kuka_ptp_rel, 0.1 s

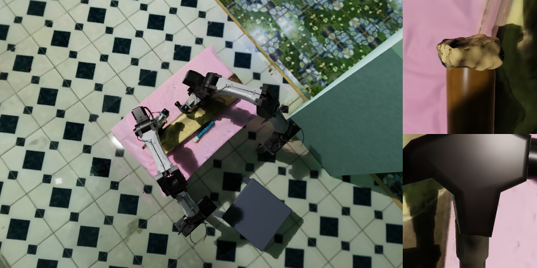R joints 26 122 110 -61 -6 -70, 428 -74 114, 21 21 -95, 97 8 24, 15. L joints -14 125 110 -69 8 64, 433 170 93, 9 -16 -98, -98 -21 -6, 24. Camera 77 201 1420, 15 -14 -98, -67 -74 0

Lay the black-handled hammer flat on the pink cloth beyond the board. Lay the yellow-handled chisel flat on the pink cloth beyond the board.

R: PTP_REL {A1 -0.49, A2 2.10, A3 3.14, A4 -0.52, A5 -0.23, A6 -0.44}
R: GRIP(0.0)
L: PTP_REL {A1 0.19, A2 1.72, A3 2.55, A4 -0.89, A5 0.06, A6 0.22}
L: GRIP(0.0)
